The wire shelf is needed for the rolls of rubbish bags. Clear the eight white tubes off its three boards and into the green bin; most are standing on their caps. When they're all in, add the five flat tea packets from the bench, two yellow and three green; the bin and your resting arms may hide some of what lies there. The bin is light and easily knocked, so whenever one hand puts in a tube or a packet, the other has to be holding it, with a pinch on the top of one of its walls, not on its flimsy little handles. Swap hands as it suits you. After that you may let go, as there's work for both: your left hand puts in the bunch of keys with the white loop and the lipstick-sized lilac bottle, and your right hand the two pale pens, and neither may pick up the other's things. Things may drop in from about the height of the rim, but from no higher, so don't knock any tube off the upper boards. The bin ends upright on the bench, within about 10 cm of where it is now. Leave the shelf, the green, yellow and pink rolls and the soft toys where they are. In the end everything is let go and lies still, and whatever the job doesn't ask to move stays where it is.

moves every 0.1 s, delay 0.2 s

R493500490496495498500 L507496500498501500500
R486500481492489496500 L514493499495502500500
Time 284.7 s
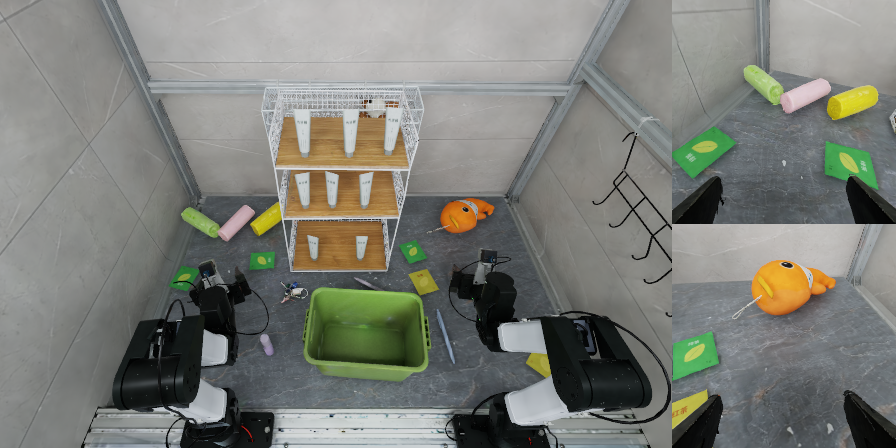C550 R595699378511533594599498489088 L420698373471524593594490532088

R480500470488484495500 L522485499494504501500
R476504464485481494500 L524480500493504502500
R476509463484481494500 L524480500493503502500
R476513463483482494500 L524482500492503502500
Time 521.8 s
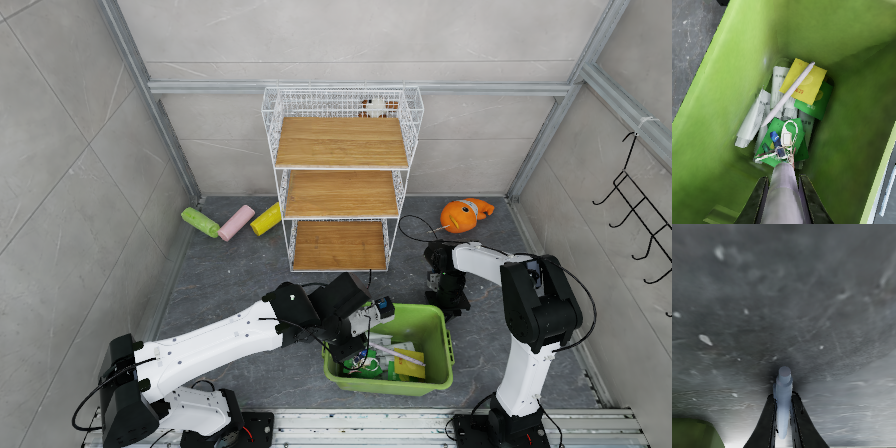C550 R572721346503597477599499510009 L514681317548587512533495406021

R500508498 L511504512505497496490
R500500495498500500492 L509502511504497496490
R501493493497500500492 L507503511504498497490
R501493493497500500492 L507503510504498498490
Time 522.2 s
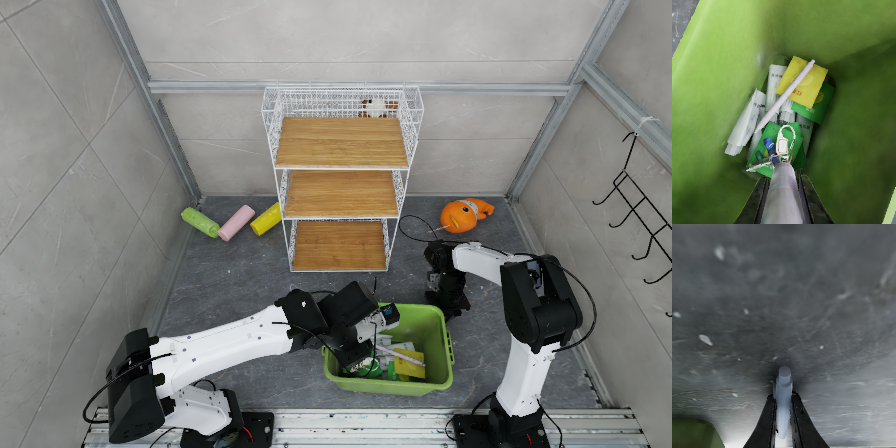C550 R572721346503597477599499510009 L516685317548587512534495406021

R501487494 L506503510504498498528
R500483496 L506503508504498498528
R500480499499501501492 L504502506502499499523
R498478502 L503501504
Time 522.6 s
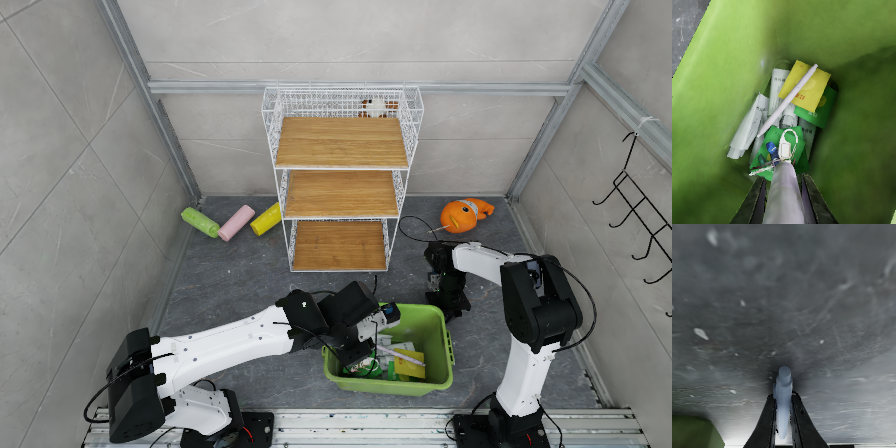C550 R572721345504597475599499510009 L517685318549586514535496406036

R498478504502501501492 L502500502
R498477504503501502492
R498476504503500502492
R498475505504500502492
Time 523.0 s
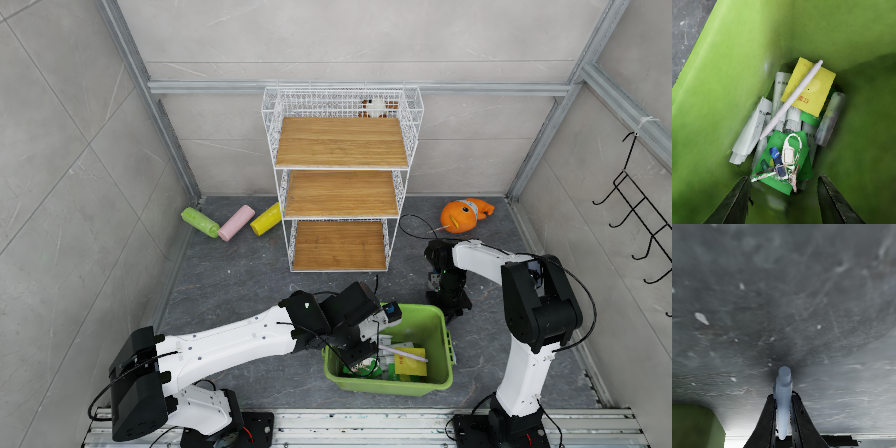C550 R572719345504596473599499510009 L518686319549586516535497406047

R498477505504501502492
R498481504504501502492
R498483503503501502492
R498484503503500502492
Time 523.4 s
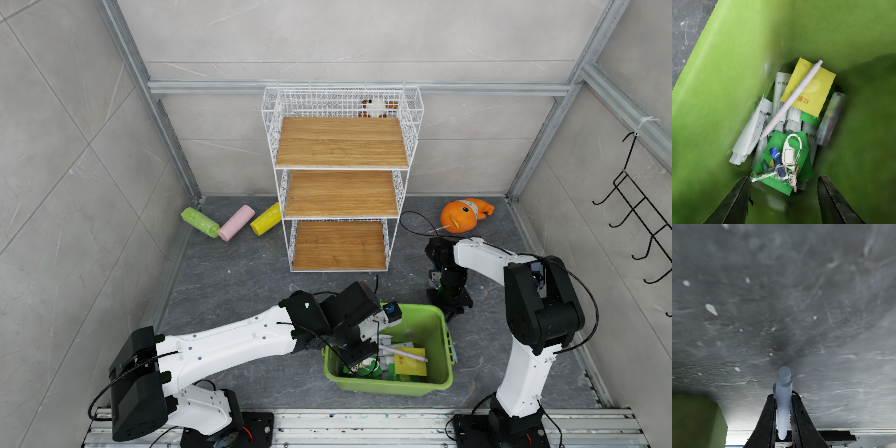C550 R572717345504596473599499510009 L518686319549586516535497406047

R498484504503500502492
R498484504503501502492
R498486504503501502492
R499491502
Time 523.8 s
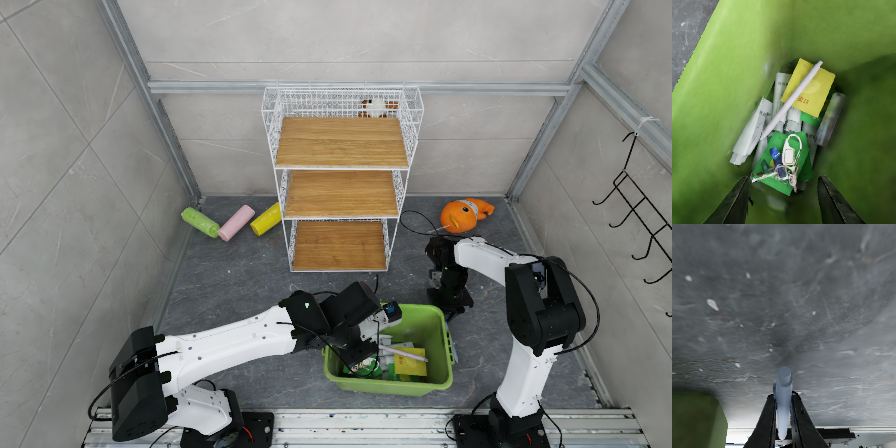C550 R572716345504596473599499510009 L518686319549586516535497406047

R500497499
hold
hold
hold
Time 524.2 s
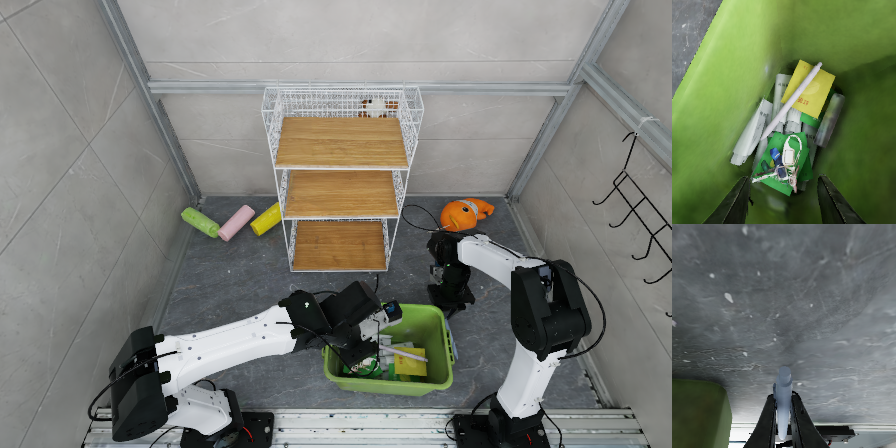C550 R572712346502597476599500510009 L518686319549586516535497406047

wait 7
R500492502499498501492 L488495499
R501482503498496503492 L477489497500501502500
R500467504498493506492 L469482496
R501458503498491507492 L466478495500503502500
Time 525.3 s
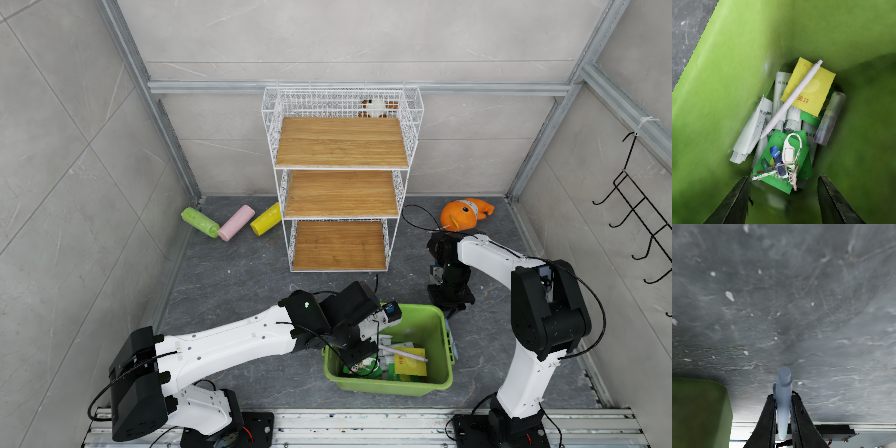C550 R572711346502597476599501510009 L517686319548586516535497407047

R502462498498491506492 L474482495499504501500
R499459493501491506492 L476487494498504501500
R497456491503490506492 L476492492497505501500
R495455492505490507492 L476492492497505501500
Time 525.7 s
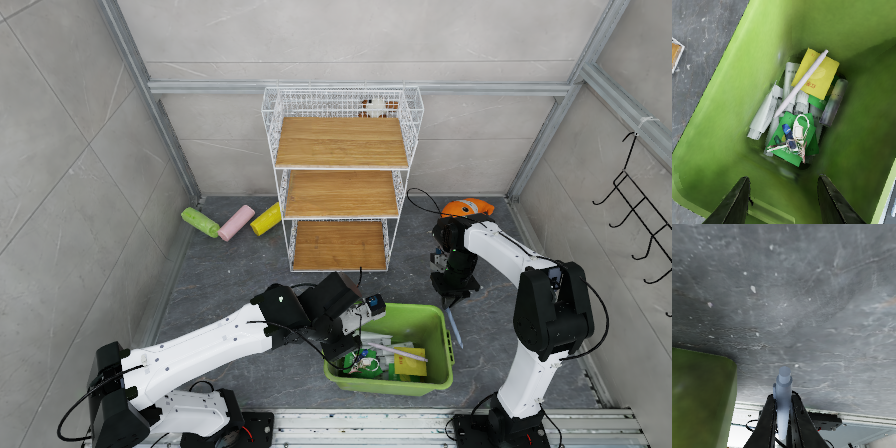C550 R571701349498597477598506517009 L508679320548586517536499407047

R490454493509490507492 L474491492498504500500
R486455491511489506492 L473491492498504499500
R484459490511489505492 L473493492499504499500
R478461489512488505492 L470494492498504499500
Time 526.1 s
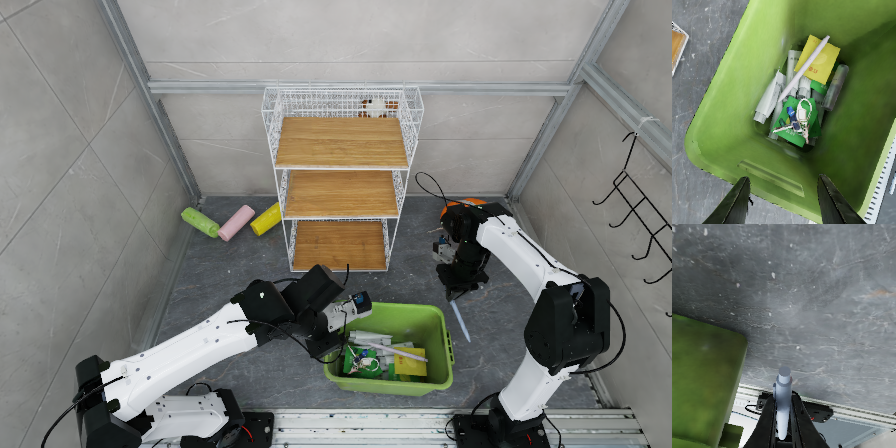C550 R570687348494599485596510525009 L501676320547587516535498406047

R474464488513488505492 L469496491498505500500
R475471489511490504492 L471499491497505500500
R472474489510490504492 L469499490497505500500
R470476490510491503492 L465497490497505500500
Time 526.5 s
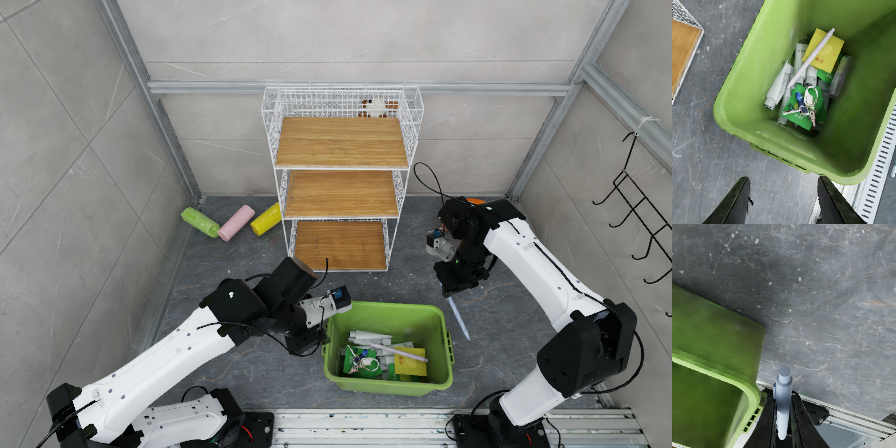C550 R563675344490599497592510538009 L492672320549586518535499406047

R465480490509490503492 L462496493498502499500
R463481490508490502492 L462495494498501498500
R461486492508490502492 L477496493498503498500
R460490493508490502492 L492498490498506498500
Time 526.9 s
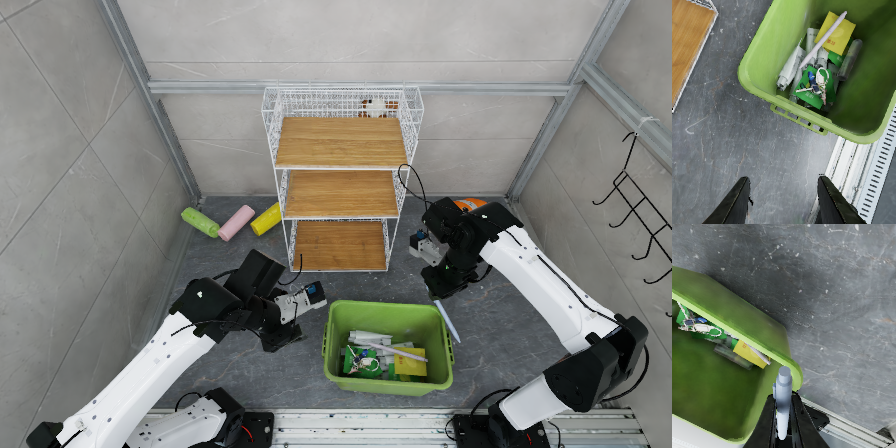C550 R554669340487599503587510549009 L481671321548586519538499408047

R458501494508488501492 L503500489498508498500
R456507497509486501492 L504501491498506498500
R467508503507490501492 L504500493498504498500
R471517502507489501492 L504500493498503498500
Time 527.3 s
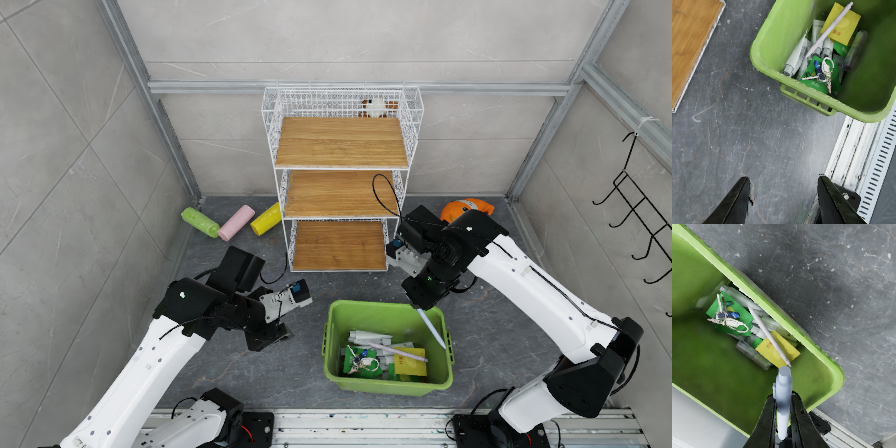C550 R541665333484599506578509562009 L474670322547586519539499408047

R473525499508487501492 L503500495499502498500
R475531494509484500492 L502500496
R477527493509483502492 L501501498
R480519498510485504492
